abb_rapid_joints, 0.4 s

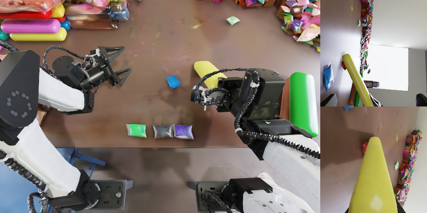R joints 3 62 25 3 0 -90, 330 -195 135, 83 5 -55, 55 3 84, 33. L joints 8 116 39 75 60 -95, 425 128 143, 62 -79 -1, 9 5 99, 93. Camera 55 -1 549, 42 1 -91, 1 -100 0
T_ROB_R: MoveAbsJ [3.1,61.8,25.2,3.4,-0.3,-89.7], vmax, fine, tool0;
T_ROB_R: g_MoveTo 33.5;
T_ROB_L: MoveAbsJ [7.7,115.9,39.1,75.5,59.8,-94.7], vmax, fine, tool0;
T_ROB_L: g_MoveTo 93.3;

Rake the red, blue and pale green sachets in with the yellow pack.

T_ROB_R: MoveAbsJ [2.9,55.0,31.1,-10.8,-0.2,-90.3], vmax, fine, tool0;
T_ROB_R: g_MoveTo 0.0;
T_ROB_L: g_MoveTo 94.0;
